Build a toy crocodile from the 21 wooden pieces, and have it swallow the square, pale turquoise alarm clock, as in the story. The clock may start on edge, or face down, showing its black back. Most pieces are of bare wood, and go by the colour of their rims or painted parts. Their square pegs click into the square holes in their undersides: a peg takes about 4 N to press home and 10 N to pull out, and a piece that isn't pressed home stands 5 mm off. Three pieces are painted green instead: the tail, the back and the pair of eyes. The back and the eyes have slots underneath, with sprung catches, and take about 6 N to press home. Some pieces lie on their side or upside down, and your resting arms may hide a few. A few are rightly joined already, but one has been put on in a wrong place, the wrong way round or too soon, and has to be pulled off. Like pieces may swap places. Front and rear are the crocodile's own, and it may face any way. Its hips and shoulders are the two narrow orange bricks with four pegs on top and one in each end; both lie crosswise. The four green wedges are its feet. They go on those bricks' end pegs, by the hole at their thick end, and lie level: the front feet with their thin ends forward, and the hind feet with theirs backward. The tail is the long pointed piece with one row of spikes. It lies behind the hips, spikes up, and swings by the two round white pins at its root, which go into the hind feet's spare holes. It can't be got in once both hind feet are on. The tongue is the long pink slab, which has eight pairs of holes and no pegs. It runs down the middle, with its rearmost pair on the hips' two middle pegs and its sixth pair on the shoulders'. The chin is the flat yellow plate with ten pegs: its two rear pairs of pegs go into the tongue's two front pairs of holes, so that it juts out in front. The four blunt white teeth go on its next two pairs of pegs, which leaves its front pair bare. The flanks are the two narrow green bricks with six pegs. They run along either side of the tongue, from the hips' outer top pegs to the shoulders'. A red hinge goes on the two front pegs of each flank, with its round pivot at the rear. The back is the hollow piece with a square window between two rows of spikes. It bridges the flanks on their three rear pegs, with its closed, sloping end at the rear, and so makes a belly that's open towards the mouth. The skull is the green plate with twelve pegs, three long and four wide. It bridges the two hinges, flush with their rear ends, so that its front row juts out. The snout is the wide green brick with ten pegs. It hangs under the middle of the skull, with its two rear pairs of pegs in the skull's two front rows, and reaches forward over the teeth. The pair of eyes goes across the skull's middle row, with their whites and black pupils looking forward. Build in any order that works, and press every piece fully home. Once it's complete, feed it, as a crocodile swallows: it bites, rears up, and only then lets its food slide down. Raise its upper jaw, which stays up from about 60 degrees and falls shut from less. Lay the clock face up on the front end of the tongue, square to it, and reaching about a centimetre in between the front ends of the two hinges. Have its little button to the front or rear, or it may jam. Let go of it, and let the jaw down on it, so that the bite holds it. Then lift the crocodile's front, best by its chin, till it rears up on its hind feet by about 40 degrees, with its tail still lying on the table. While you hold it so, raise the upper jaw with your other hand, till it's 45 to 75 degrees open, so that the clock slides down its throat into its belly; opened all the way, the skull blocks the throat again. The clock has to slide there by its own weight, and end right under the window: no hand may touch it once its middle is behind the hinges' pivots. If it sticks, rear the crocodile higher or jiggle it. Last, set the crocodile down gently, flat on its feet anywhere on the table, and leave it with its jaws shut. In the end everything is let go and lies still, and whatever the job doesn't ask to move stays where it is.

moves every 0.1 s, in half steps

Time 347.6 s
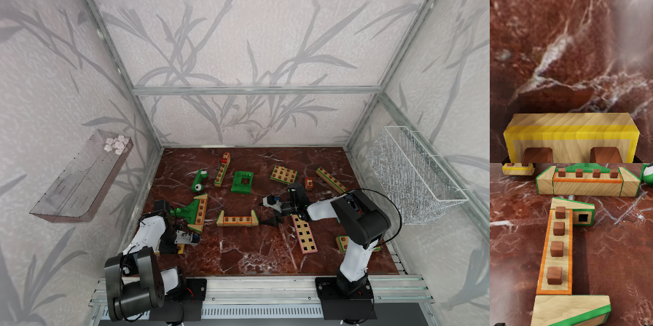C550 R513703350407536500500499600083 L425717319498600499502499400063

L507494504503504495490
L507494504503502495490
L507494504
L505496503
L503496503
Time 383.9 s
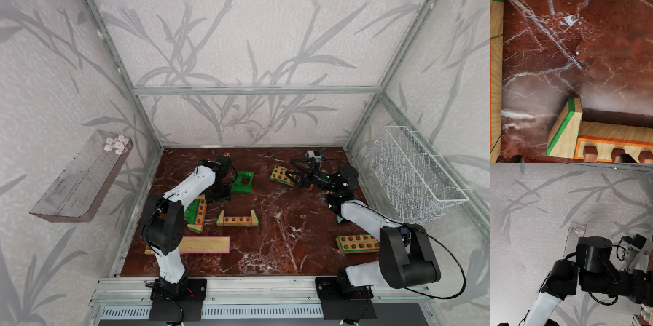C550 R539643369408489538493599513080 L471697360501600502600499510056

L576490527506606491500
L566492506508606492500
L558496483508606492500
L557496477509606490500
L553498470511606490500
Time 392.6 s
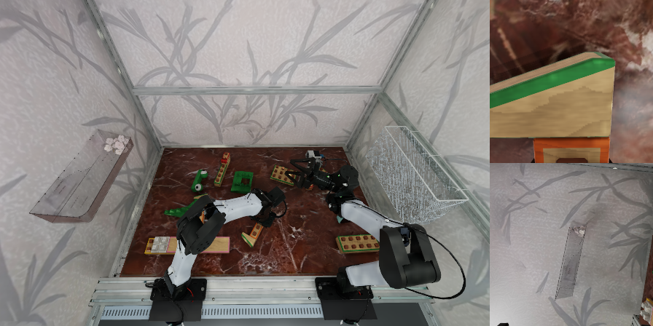C550 R539643369408489538493599513080 L517716346508599515587501450031

hold
hold
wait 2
L502504500
L504508501500500498490
L502516500
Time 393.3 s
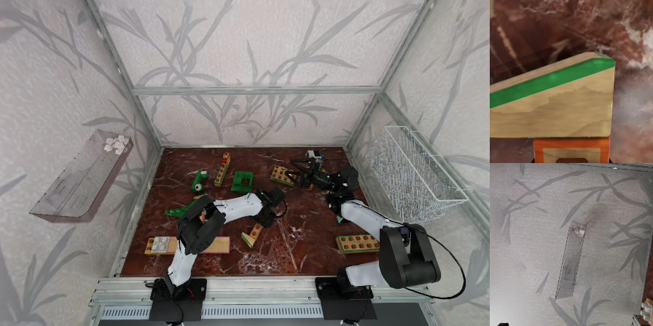C550 R539643369408489538493599513080 L517716346507599515587501450031

L502522499
L499522498
L493522494498500501490
L493516494
L495512495
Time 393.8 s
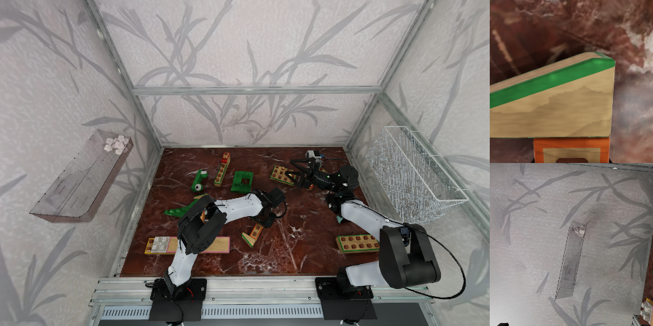C550 R539643369408489538493599513080 L518717346508599515587501450031

L495510495
L495508495
L495508495
L495508495
L495508495
L495508495
L497508495
L497506495
L499504498
L499504498
L499504498
L499504498
L499504498
L499504498
L499504498
L499504498
L499504498
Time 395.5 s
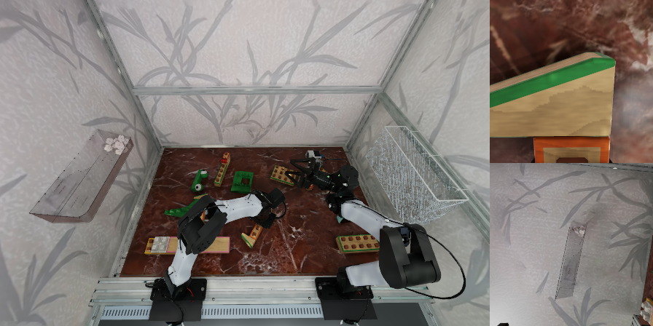C550 R539643369408489538493599513080 L517718346508599515586501450031

hold
L500500500500500500522
L503498503500500498522
L503484503500500498520
L507466506
L497438497500494500500
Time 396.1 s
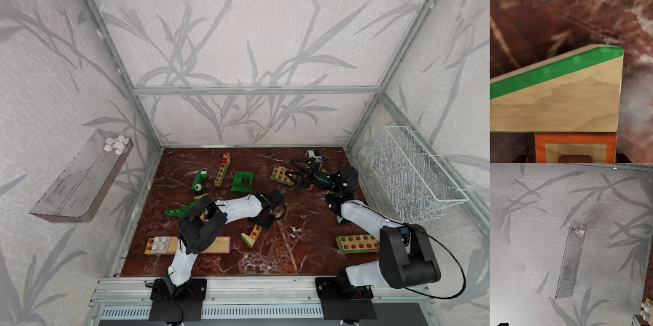C550 R539643369408489538493599513080 L516719345506599514586501450052

L486412488498488501500
L466392486497464497511
L449382481498440491511
L420396474497416489521
L392420470494400490516
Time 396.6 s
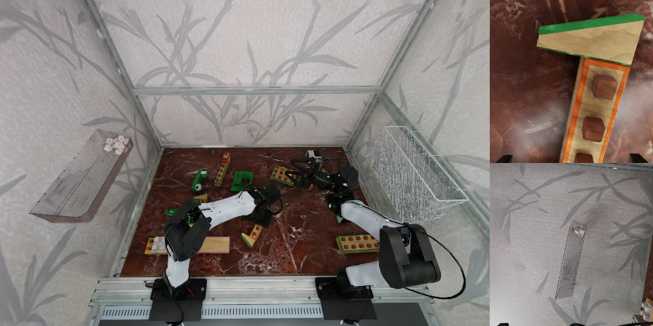C550 R539643369408489538493599513080 L508705341506599513596498473073

L369446462489394493516
L367458462489392493508
L372466459489394493505
L374470459489396493500
L373476457489398493500
